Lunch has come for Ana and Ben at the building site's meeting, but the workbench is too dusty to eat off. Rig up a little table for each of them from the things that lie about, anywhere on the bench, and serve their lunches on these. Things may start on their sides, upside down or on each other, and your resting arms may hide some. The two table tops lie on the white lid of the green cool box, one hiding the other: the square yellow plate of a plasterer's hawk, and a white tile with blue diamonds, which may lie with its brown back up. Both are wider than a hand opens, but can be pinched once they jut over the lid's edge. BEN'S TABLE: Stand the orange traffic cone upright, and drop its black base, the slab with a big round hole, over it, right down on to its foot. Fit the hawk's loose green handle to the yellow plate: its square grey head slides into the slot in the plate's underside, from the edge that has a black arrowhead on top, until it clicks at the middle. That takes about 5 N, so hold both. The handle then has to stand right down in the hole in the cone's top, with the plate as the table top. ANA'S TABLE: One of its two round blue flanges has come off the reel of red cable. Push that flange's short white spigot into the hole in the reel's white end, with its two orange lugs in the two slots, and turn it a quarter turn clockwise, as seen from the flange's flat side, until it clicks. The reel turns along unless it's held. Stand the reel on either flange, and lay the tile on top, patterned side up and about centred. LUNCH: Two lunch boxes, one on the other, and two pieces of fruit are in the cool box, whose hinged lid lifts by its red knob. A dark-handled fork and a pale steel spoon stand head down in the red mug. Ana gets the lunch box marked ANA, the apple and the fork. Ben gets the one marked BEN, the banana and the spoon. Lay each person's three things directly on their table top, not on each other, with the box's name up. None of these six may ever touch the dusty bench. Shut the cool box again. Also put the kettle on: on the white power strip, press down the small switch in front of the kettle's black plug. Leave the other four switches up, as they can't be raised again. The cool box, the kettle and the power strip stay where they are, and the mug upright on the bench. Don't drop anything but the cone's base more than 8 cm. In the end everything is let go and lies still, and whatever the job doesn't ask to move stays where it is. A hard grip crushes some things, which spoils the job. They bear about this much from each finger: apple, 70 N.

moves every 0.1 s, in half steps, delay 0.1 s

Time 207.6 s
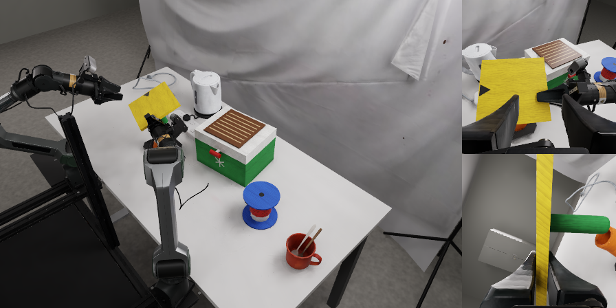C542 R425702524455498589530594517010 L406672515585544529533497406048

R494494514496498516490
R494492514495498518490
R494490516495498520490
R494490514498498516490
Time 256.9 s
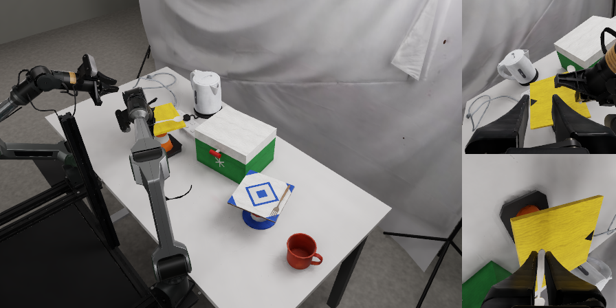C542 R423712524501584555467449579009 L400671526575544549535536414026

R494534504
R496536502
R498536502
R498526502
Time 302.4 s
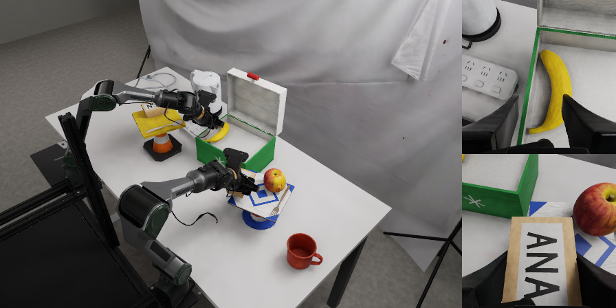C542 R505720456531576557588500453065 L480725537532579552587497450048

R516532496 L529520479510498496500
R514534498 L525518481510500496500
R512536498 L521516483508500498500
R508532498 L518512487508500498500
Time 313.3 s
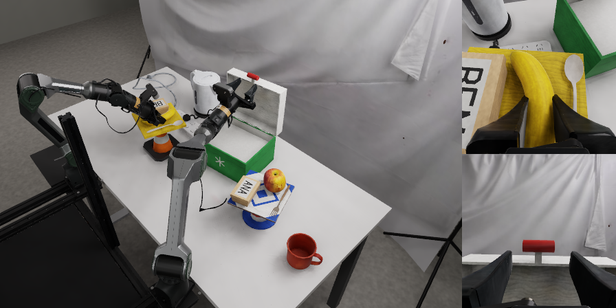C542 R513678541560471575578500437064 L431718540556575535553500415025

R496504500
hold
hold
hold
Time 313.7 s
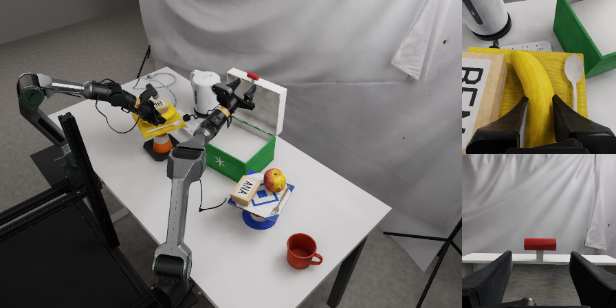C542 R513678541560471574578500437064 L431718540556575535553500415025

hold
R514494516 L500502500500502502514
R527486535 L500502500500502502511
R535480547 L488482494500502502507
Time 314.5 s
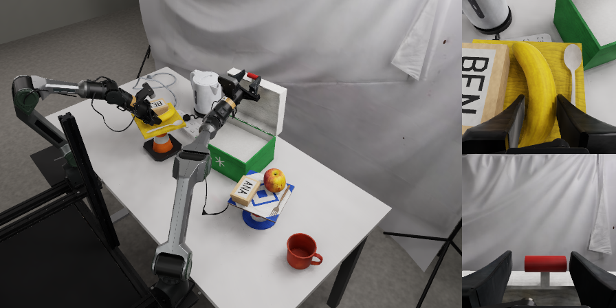C542 R518675549560470574578502437064 L426714538553577534552501415036

R506502502498500500470 L477404477504502490500
R506502502498500500483 L467416465509506480540
R502500504498500500490 L457424455513510472540
R500500504498500500490 L467444461511510474540
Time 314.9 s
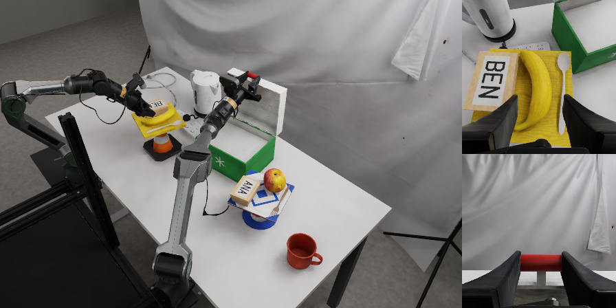C542 R519675549561471574578502437044 L421701533560572536551501414070

R498502502498498500490 L465464457511512472530
L461472451513514466517
R483506481494498502490 L458478447517516459505
R467510463490498506490 L458480447519516455500
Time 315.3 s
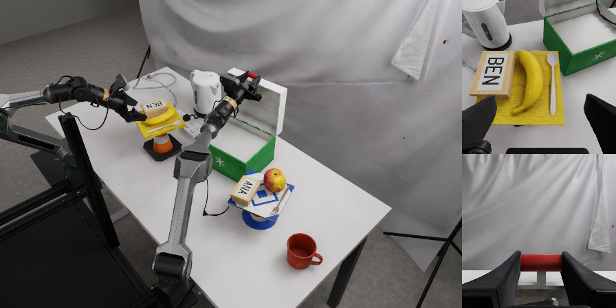C542 R519675549561472574578501437044 L413699526571560536545499411099

R454518445488500510490 L467482457519512459500
R450522436486500512490 L475482465515510464500
R458522447488500510490 L487480478511506472500
R458530447488500510490 L494478490509504482500
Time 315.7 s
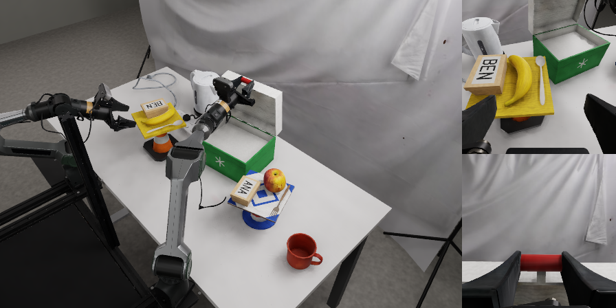C542 R511676539562480576578501437044 L408700520583544535539499408099

R456538445486500512490 L500478496504502488500
R456540445486500512490 L502478498504500490500
R456548445484500512490 L502478498502500490500
R456556443484500512490 L502478498502500490500
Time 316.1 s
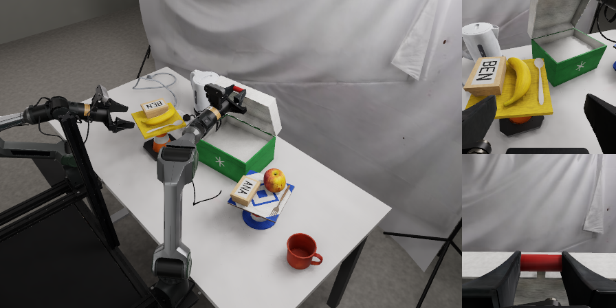C542 R504680530562488577578501437044 L408699519584542535539499408099

R458556447484500512490 L502482498502500494500
R460564449484500512490 L502488498
R460570449484500514490 L500490500
R463572453484500512490 L500490500
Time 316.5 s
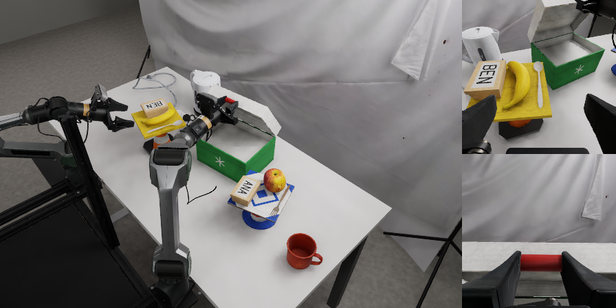C542 R497687522563498578578501437044 L408698519585540535538499408099

R465578455484500514490 L500494500
R465586457482500513490
R469586461482500513490
R471592463482500513490
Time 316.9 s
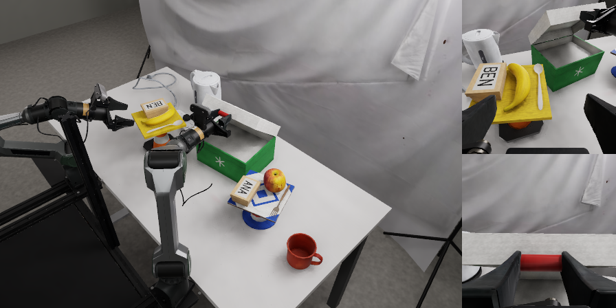C542 R491697515563507578578501437044 L408697519585539535539499408099

R473600467482500513490
R477600469482500513490
R481606473480500515490
R483608479480500513490
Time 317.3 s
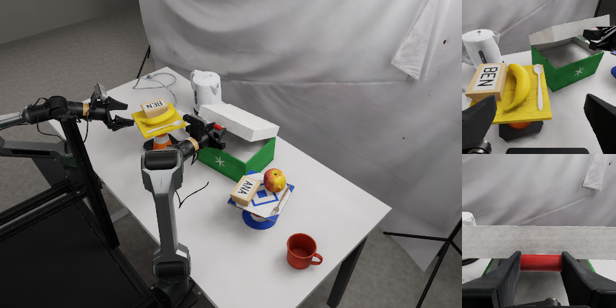C542 R487708509562516577578501437044 L408697519585539535539499408099

R484604484482500513490
R490584490486500510490
R494574494488500510490
R498562498490500508490
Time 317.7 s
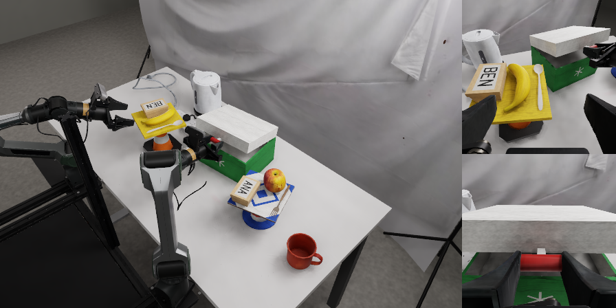C542 R485719507561525575578501437044 L408697519585539535539499408099

R500554500490500506490
R502544500492500506490
R504528502
R504518502
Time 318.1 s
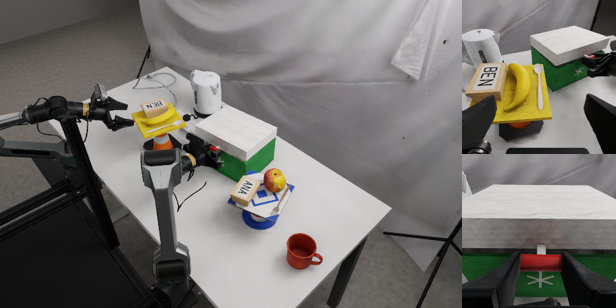C542 R484727506560531574578501437044 L408697519585539535539499408099

R504514502
R504514502500500500490
R504514502
R504512502500500500490
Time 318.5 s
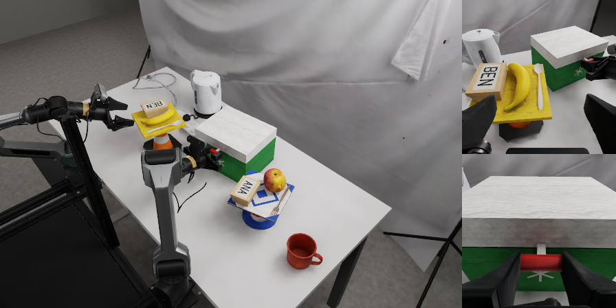C542 R484730506559533573578501437044 L408697519585539535539499408099

R504508502
R504508500
R504508502
R504508502
R504506502
R504506502
R504508500
R504508500
R504508502
R504506502
R504508502
R504508500
R504506500
R504508502
R504508502
R504506502500500500516
R504506502498500500516
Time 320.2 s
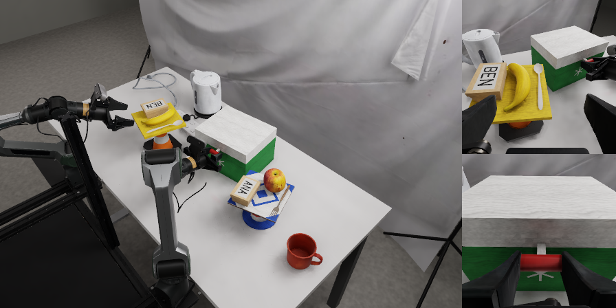C542 R484731506559533574578501437048 L408697519585539535539499408099

R504506502498500500512
hold
R502494500
R500494500
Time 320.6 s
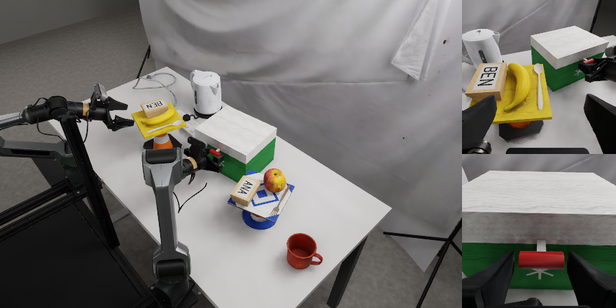C542 R484732506559534573578500437059 L408697519585539535539499408099

R500496498
R487490482
R471484463
R463460453506496506540
R461438451510490512540
R473420459514484516526
R481414469515478522506
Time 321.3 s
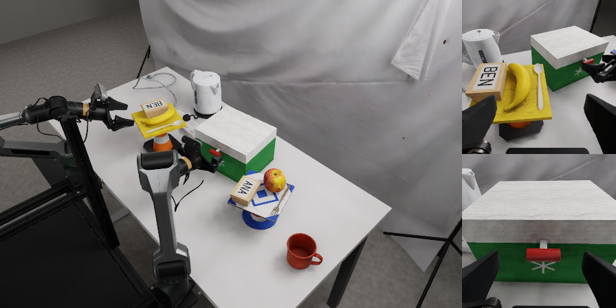C542 R478722500554533578580507441098 L408697519585539535539499408099

R487424474511476518500
R491436476510478514500
R493466482504486508500
R494490488500492504500
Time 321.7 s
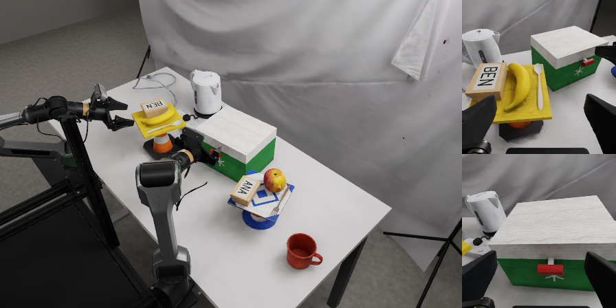C542 R477709497542530586585519451098 L408697519585539535539499408099

R496504490
R498508492
R500506492
R500506492
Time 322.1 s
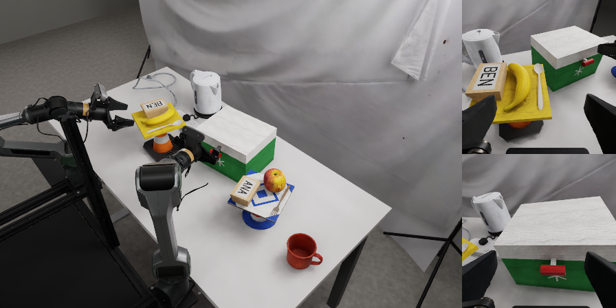C542 R476709497541531586586520452098 L408697519585539535539499408099

R500504494
R500502496
hold
hold
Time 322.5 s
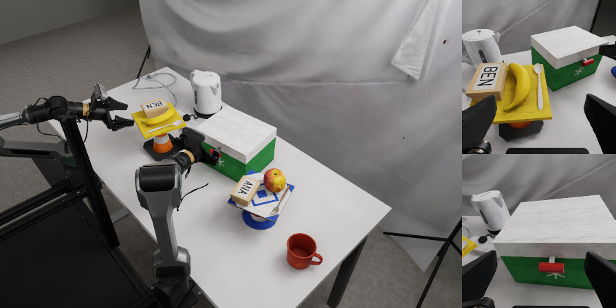C542 R476710496540532586586519452098 L408697519585539535539499408099

hold
hold
hold
hold
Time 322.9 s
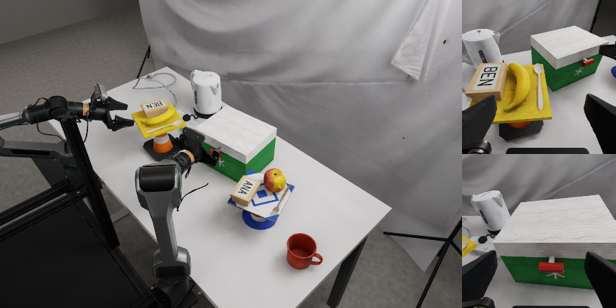C542 R476710496540532586586519452098 L408697519585539535539499408099

hold
hold
hold
hold
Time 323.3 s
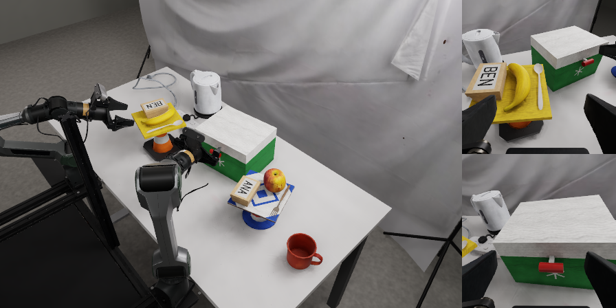C542 R476710496540532586586519452098 L408697519585539535539499408099

hold
hold
hold
hold
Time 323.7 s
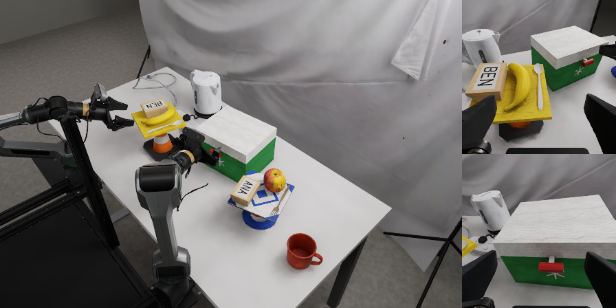C542 R476710496540532586586519452098 L408697519585539535539499408099

done
